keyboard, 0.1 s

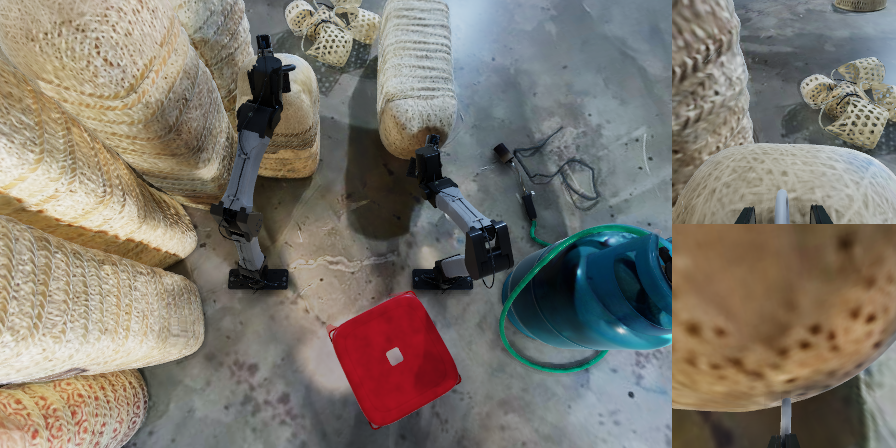R 286 1102 601, 6 64 77, 98 11 -17, 4. L -181 794 720, -14 32 94, 99 3 14, 28. Camera 1237, 0 95 32, 100 0 0

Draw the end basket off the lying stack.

R> x4
